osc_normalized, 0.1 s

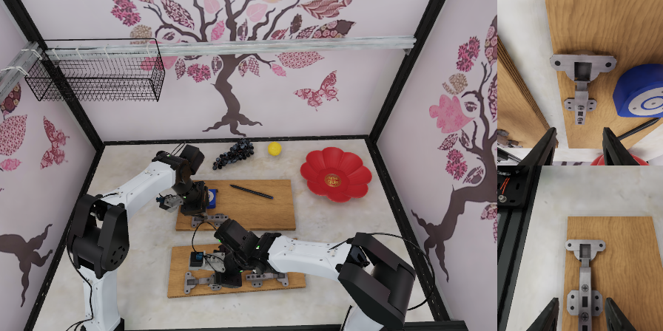R 160 57 82, -4 65 -76, 100 5 -1, 44. L 366 92 85, 0 -29 -96, 100 -2 0, 43. Camera -115 -47 891, 63 -1 -77, -2 -100 -1

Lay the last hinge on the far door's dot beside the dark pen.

[0.000, -0.007, 0.014, 0.003, -0.002, -0.013, 0.07, 0.001, 0.006, 0.014, -0.002, -0.001, -0.008, 0.06]
